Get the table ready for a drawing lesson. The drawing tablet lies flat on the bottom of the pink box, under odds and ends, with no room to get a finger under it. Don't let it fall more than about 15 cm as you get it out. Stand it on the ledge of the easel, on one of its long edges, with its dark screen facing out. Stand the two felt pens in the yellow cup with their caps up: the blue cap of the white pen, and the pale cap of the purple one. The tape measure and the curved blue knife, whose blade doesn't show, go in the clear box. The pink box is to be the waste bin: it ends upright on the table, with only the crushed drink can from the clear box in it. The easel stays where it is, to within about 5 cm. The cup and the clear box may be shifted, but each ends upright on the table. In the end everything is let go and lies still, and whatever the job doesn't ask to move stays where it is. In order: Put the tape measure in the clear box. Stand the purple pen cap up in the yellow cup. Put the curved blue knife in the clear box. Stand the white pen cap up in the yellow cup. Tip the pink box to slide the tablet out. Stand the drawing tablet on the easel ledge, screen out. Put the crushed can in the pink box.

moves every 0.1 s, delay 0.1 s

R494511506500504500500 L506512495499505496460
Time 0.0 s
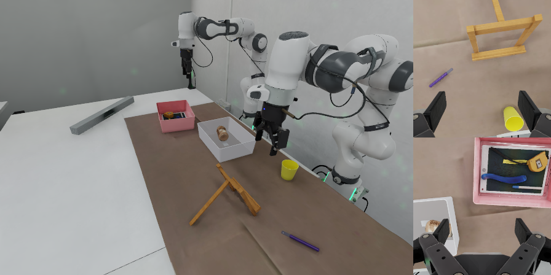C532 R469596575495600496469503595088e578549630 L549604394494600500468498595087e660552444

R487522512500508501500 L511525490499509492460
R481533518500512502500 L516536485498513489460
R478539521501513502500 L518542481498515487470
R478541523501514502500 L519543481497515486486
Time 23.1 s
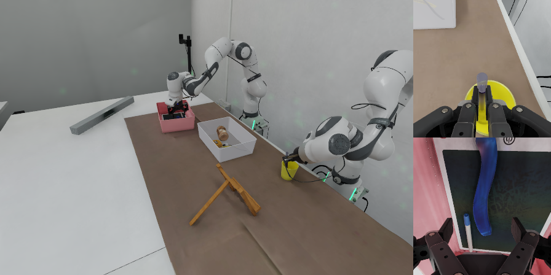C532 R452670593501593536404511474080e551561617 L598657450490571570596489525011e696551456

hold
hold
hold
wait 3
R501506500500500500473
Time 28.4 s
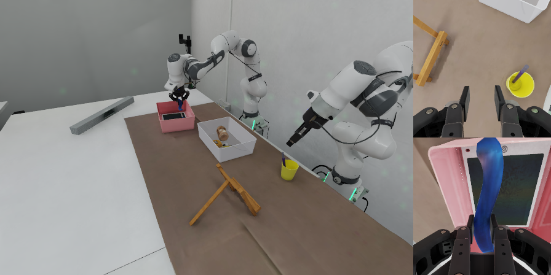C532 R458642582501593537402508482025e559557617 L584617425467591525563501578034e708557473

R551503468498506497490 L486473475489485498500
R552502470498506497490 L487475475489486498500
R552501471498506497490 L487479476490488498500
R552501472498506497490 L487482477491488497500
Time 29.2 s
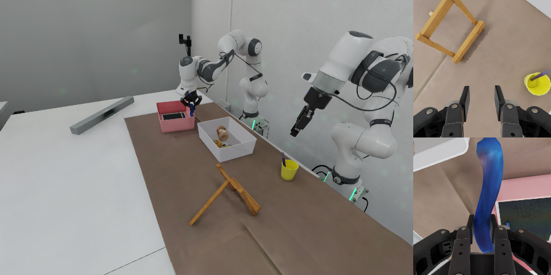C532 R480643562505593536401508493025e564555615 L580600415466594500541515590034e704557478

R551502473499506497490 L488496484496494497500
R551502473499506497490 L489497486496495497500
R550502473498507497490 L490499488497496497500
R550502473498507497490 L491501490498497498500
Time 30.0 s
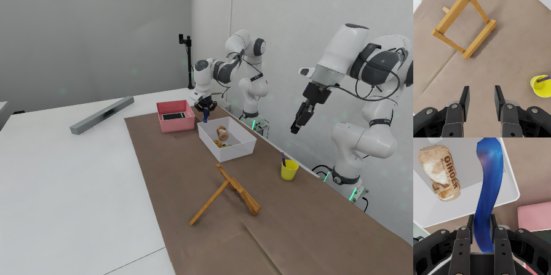C532 R503644543509593535400508503025e569555612 L578596412467594494535518592034e701556478

R548501473499506497490 L493506493
R547501473499506497490 L493505494
R547501472499507496490 L494503495
R546501471500507496490 L496501497
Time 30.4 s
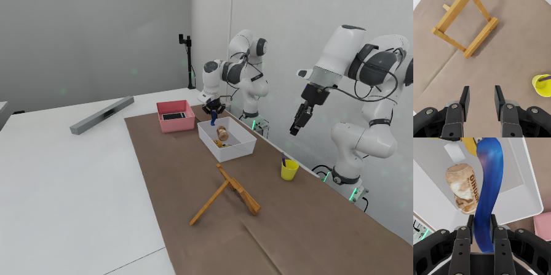C532 R515644534509594533401507508025e571555610 L577598411469595493534519592034e699556478

R545501470500507496490 L499500498
R545501467500506496490
R544504465500506495490 L502499501
R543508465500506495490 L502499501
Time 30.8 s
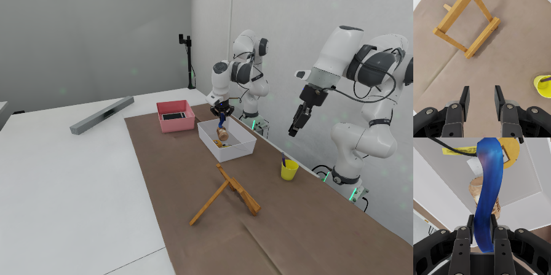C532 R527643526510594532401506514025e572555608 L576598410469595492535519592034e698555477

R539519467500506495490 L502500501
R535528470500506495490 L502500501
R526539476500505495490 L502500501
R519546481499505495490 L502500501
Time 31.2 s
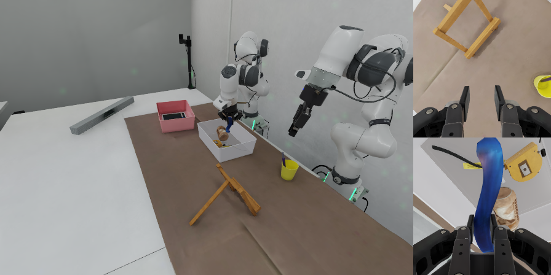C532 R537647519512594532402506518025e572557604 L576598410469595492535519592034e698555477

R513551487499504495490 L502500501
R510552493499504495490 L502500501
R510539496499503496490 L502500501
R509534498499503496490 L502500501
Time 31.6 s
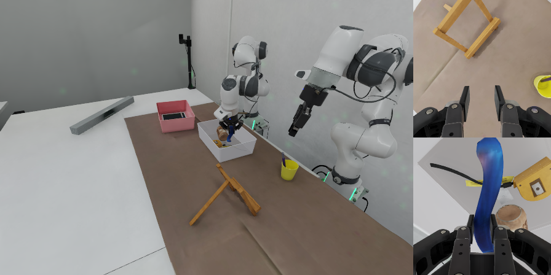C532 R538661515514594532402508521025e569560600 L576598410469595492534519592034e698555477

R508528498499503497490 L502500501
R508526499499503497490 L502501501
R507525499499502497490 L502501501
R507521499499502497490 L502502501
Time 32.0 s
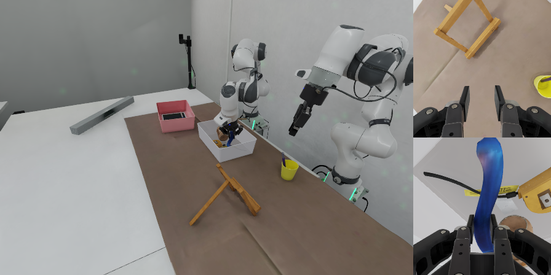C532 R539668515515594532403508522025e568561598 L576597410469595492534519592034e698555477

R506519499499502497490 L501502501
R505517500500502498490
R505516500
R505517500
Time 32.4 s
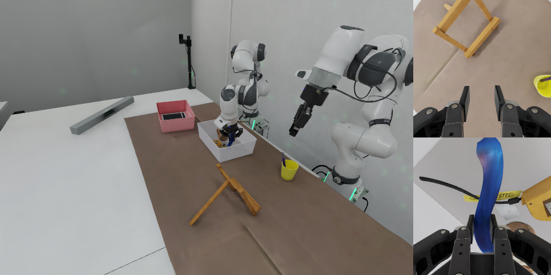C532 R539672515516594532403509522025e567562597 L577598410469595492534519592034e699556477

R504517499
R504517500
R504514500
R504512500
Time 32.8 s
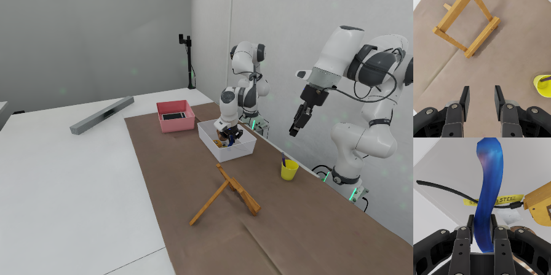C532 R540674515516593532403509522025e566563596 L577598410469595492534519592034e699556477

R503509500
R503508500
R503507500
R503508500
R503507500
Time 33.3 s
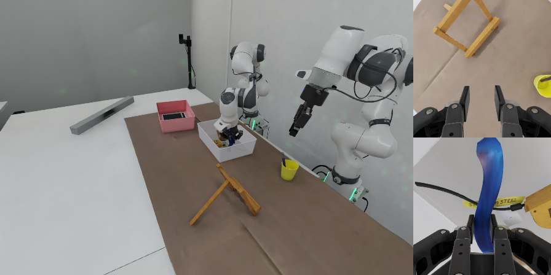C532 R540675515516593532403509523025e566563596 L577598410469595492534519592034e699556477

R503505500
R503503499
R503500499
R503499499
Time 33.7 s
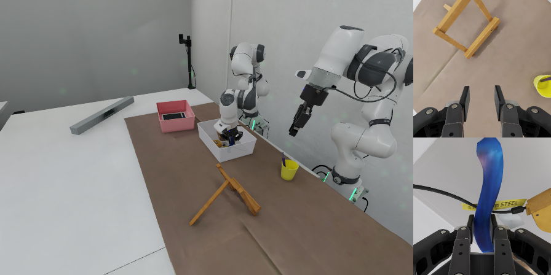C532 R540677515517593532403510523025e566564596 L576598410469595492534519592034e699556477

R502498499
R501498499
hold
hold
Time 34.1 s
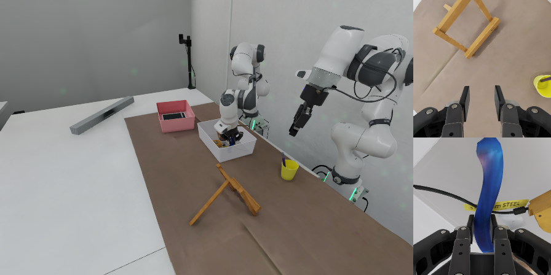C532 R541677515517593531403510523025e566564595 L577598410469595492534519592034e699556477

hold
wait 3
R500498500499500500516
R500498500499500500516
R499496501500500500516
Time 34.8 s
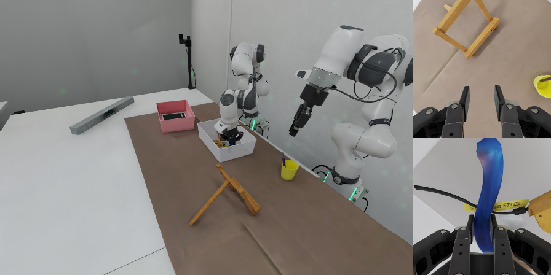C532 R541677515518593531403510524029e566564596 L577598410469595492534519592034e699556477

R499494501500500500508
R496471503501503501500
R493447505502507502500
R487429512503513505500
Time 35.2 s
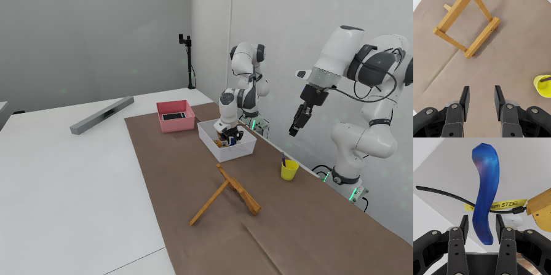C532 R540675514518594530404510525041e566563596 L577598410469595492534519592034e699556477

R482421517504517507500
R477432524504520508500
R474448529505522508500
R471469533506523508500
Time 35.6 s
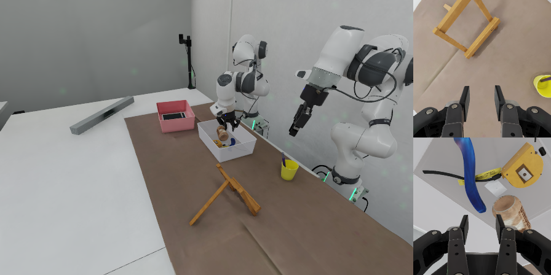C532 R534653518515594530409502541041e570558602 L577598410469595492534519592034e699556477

R469483535506524507500
R467494537506525508500
R467500539507525508500
R468502542507524509500
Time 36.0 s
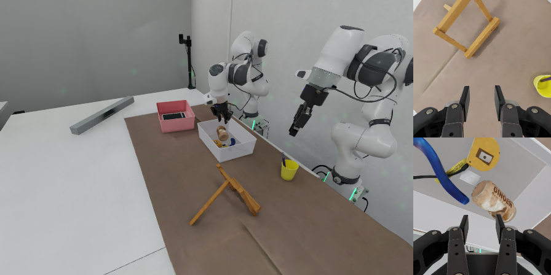C532 R524646526516594529422494562041e571556607 L577598410469595492534519592034e699556477

R468503544508524510500
R468502545508523511500
R467501546508523511500
R467501546507523512500
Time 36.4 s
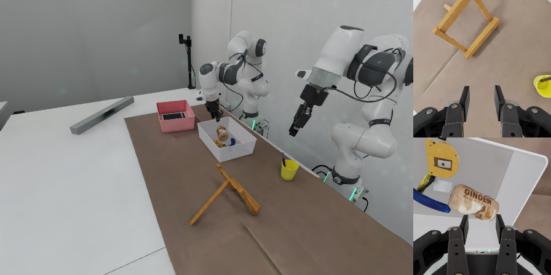C532 R514647535516594530441485580041e569556609 L577598410469595492534519592034e699556477

R466501545507523512500
R466502545507523512500
R466503543507523512500
R465503543507523512500
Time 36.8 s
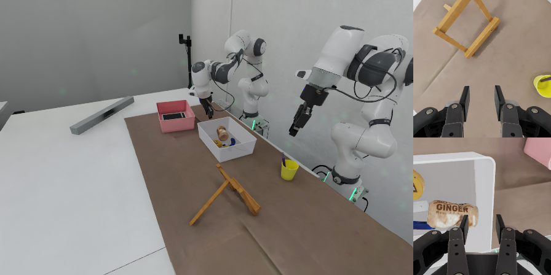C532 R504646546516594532465475590041e569555612 L577598410469595492534519592034e699556477

R465504542507523512500
R465503542507523512500
R466503542507522512500
R465504542507522512500
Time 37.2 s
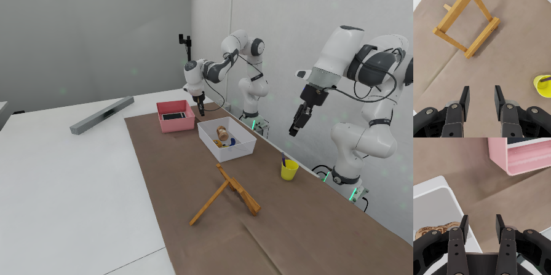C532 R494647557515593533491468594041e567555614 L577598410469595492534519592034e699556477

R465504541507522512500
R465504541508523512500
R465505540508523511500
R464506539508523511500
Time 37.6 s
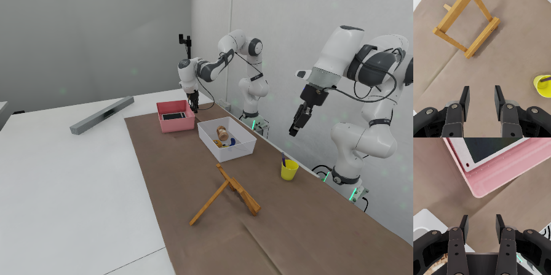C532 R484646568514593534518464592041e565555616 L577598410469595492534519592034e699556477

R462506538508523511500
R460507537508523511500
R458507537508523511500
R456507536508523510500
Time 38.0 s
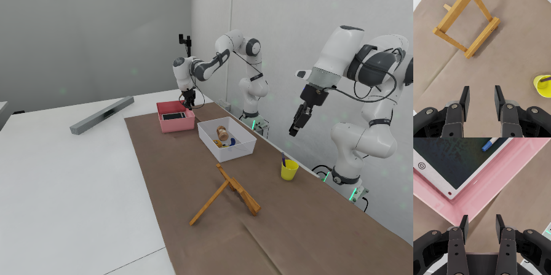C532 R475647579514593534544463582041e563555617 L577598410469595492534519592034e699556477

R455506535509523510500
R454506535509523510500
R454506535509523510500
R456509535509523510500
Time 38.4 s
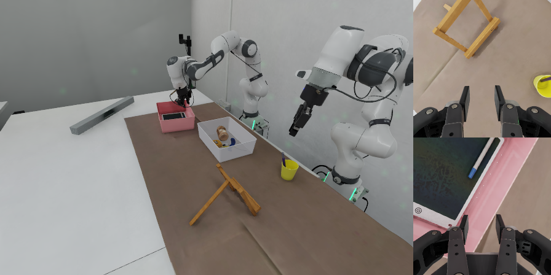C532 R465647589514593535566465566041e559557617 L577598410469595492534519592034e699556477

R457512536509524510500
R464523533509522510500
R471533530509520509500
R482540523508516507500
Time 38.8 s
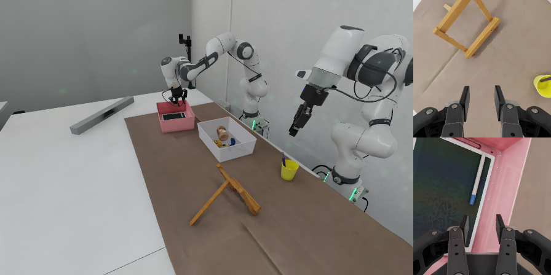C532 R456650598515592536583469546041e554560617 L577598410469595492534519592034e699556477

R491541517507511505500
R497538513506507504500
R499526511505504503500
R501521510504503502500
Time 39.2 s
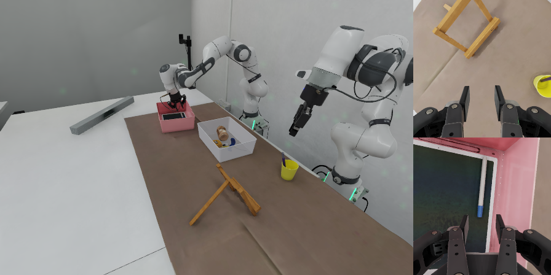C532 R453661601515591537590471534041e550562615 L577598410469595492534519592034e699556477

R501517510504502502500
R501517510504501502500
R501517509504501502500
R501517509504501502500
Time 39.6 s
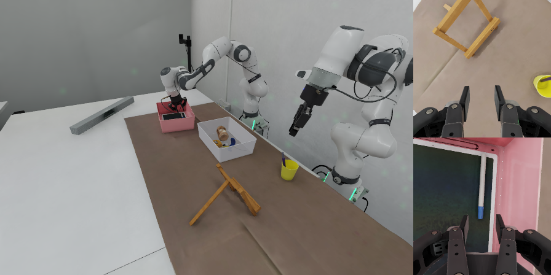C532 R454664602516591537591472531041e550562615 L577598410469595492534519592034e699556477

R500516509504500501500
R500516509504500501500
R500516509504500501500
R499514508504500502500
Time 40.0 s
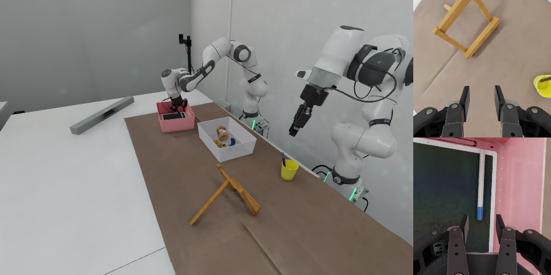C532 R455667602516591537591472530041e550562615 L577598410469595492534519592034e699556477

R498511508504500501500
R497509508504499501500
R497507507504499501500
R497507507504499501500
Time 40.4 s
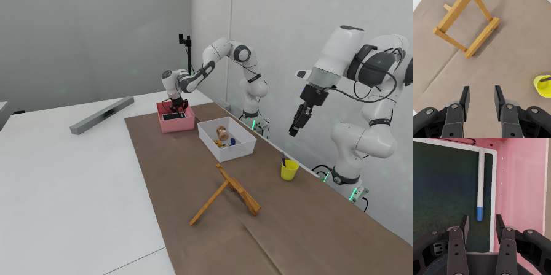C532 R456669603516591537592472529041e550562615 L577598410469595492534519592034e699556477

R497507507504499501500
R497507506503499501500
R498505504
R499503502
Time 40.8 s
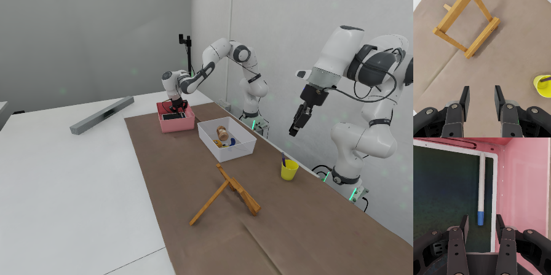C532 R455670604515590540592472529041e549563615 L577598410469595492534519592034e699556477

hold
hold
hold
hold
hold
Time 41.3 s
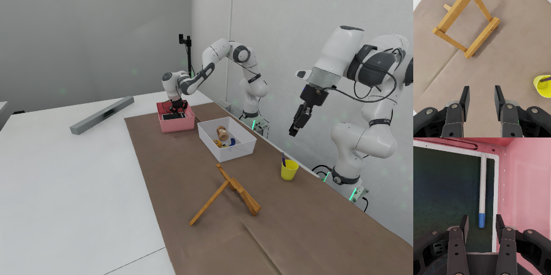C532 R455671605515590541592472529041e549563614 L576598410469595492534519592034e699556477

R501498500
R501498500
R501498499
R501498499
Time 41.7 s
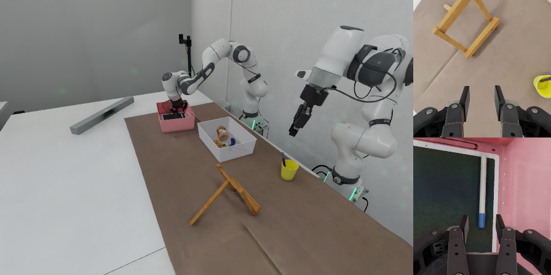C532 R455671605515590541592472529041e549563614 L576598410469595492534519592034e699556477

R503505500500500500489
R504511501500500500489
R505515502500500500490
R506517502
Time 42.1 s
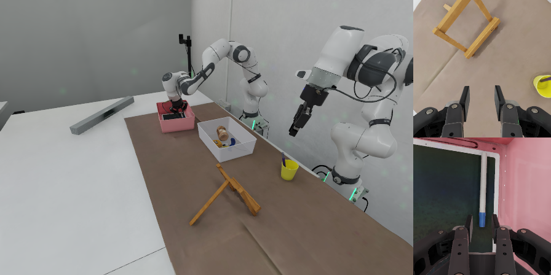C532 R455672604514590540592473529029e549563614 L576598410469595492534519592034e699556477

R506516502
R504514502
R503513502
R503513502
